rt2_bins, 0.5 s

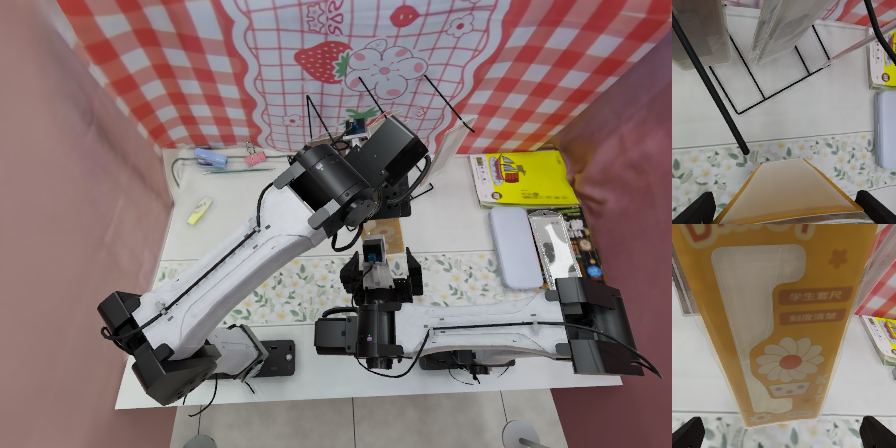R 169 -48 172, 90 -14 -40, -4 -97 24, 94. L 236 -22 279, 42 -26 -87, -4 -96 27, 84. Camera -30 55 799, 39 -3 -92, -4 -100 1

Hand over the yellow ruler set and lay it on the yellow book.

0 134 128 126 128 128 129 0 128 128 128 128 128 128 43
